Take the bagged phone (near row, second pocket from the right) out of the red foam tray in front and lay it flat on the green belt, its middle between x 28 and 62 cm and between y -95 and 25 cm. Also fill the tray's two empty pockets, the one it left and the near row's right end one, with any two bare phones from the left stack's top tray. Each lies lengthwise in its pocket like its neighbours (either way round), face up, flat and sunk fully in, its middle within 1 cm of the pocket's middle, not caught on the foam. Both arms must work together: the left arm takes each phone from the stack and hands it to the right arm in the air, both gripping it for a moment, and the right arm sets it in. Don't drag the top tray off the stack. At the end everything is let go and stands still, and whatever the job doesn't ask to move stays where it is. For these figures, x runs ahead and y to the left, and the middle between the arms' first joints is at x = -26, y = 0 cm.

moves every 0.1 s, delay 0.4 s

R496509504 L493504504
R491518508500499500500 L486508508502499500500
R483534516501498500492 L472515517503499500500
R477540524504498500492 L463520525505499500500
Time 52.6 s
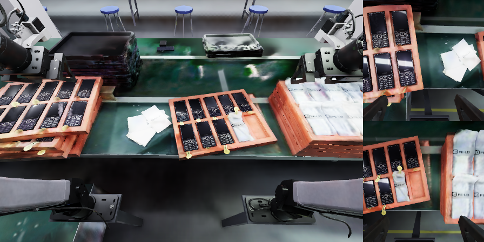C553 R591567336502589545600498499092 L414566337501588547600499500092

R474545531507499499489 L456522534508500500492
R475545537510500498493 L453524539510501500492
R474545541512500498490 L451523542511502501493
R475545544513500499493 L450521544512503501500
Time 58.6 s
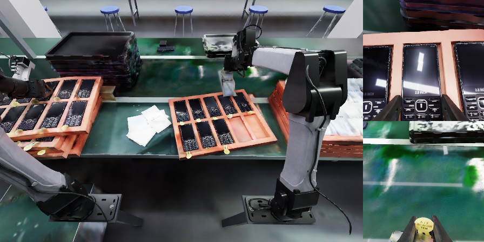C553 R562611424501563578600498500020 L356607371490576564599503511056

R508515542508500500490 L506464501
R508521533506499500490 L520470495499498499500
R508522528506499500490 L535478489499499498500
R508517520505499500490 L555487483500501497500
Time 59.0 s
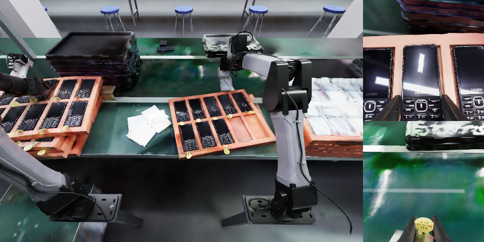C553 R562619441502558582600499499020 L355601372490576565599503512056

R507512517505499500490 L567487478503502498500
R507500514506499500506 L571488476505502500500
R506491511506499500500 L566487481508501502500
R506490509505498500527 L562488484510500503500
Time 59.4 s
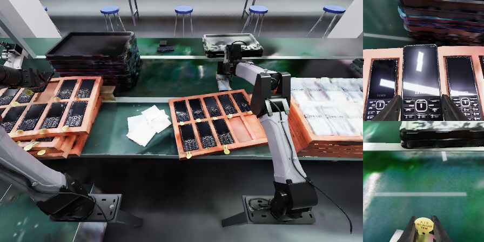C553 R562632448502557582600498498020 L362596372492575565599502510056

R507490508505498500527 L559489486510500502500
R506480502502498500516 L558490486511499502500
R506468495501499500500 L557490486511499502500
R504453482497499500500 L557493486511498502500
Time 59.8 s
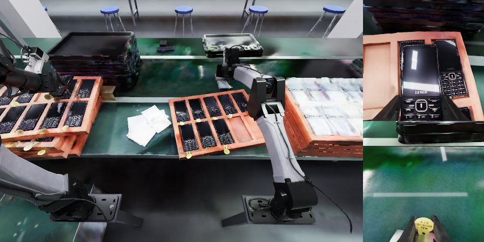C553 R562635450503556583600499498030 L386596365498574567600500503056

R502436471494499500500 L555495486511498502500
R488424458492499501506 L553499486512497501500
R475422448492501502506 L551502486512496501500
R464443435488503503511 L549504487512495500500
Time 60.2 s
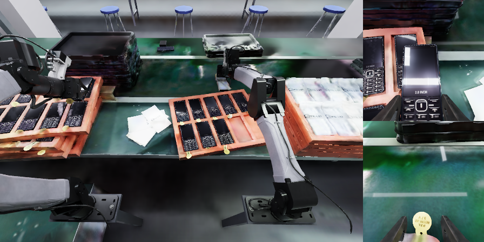C553 R563637448503559581600498498046 L409596360503570571600501495056

R451466427484504502508 L547504489513495500500
R448482423481505502512 L545505491514494499500
R454488421480507501508 L545505491514493499500
R461485419480509501512 L545504492515493498500
